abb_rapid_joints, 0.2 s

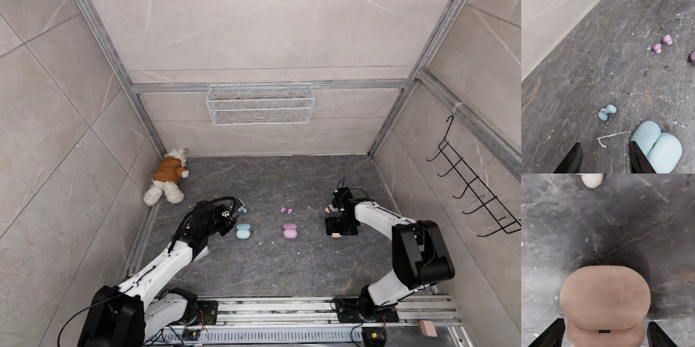R joints 9 93 51 -43 1 8, 278 -269 24, 8 -1 -100, -1 -100 0, 71. L joints -18 66 32 -3 12 34, 314 160 137, 68 -46 -57, -71 -62 -34, 39. Camera -92 46 875, 63 0 -77, -1 -100 -1
T_ROB_R: MoveAbsJ [8.6,93.3,51.3,-43.3,1.5,8.5], vmax, fine, tool0;
T_ROB_R: g_MoveTo 70.9;
T_ROB_L: MoveAbsJ [-18.4,65.6,31.9,-2.5,11.8,33.7], vmax, fine, tool0;
T_ROB_L: g_MoveTo 39.4;

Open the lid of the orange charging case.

T_ROB_R: MoveAbsJ [8.9,90.3,56.7,-52.2,1.9,8.5], vmax, fine, tool0;
T_ROB_R: g_MoveTo 71.8;
